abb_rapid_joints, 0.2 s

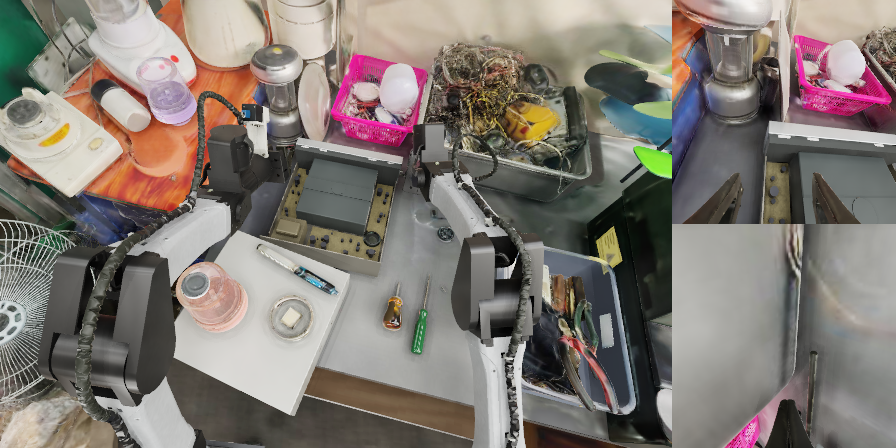R joints 9 148 123 -24 9 105, 647 -149 30, 68 -4 -74, -73 13 -67, 1. L joints -3 114 76 14 12 -8, 572 167 156, 88 -25 -39, -18 -96 21, 51. Camera 84 9 699, 50 4 -86, 9 -100 1
T_ROB_R: MoveAbsJ [9.4,147.6,123.5,-23.9,8.7,104.6], vmax, fine, tool0;
T_ROB_R: g_MoveTo 1.4;
T_ROB_L: MoveAbsJ [-2.7,113.5,75.6,14.3,11.9,-8.2], vmax, fine, tool0;
T_ROB_L: g_MoveTo 50.8;

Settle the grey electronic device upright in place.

T_ROB_R: MoveAbsJ [9.2,149.9,127.5,-25.9,8.8,104.5], vmax, fine, tool0;
T_ROB_L: MoveAbsJ [-4.6,120.5,80.9,22.3,9.0,-11.2], vmax, fine, tool0;
T_ROB_L: g_MoveTo 51.9;
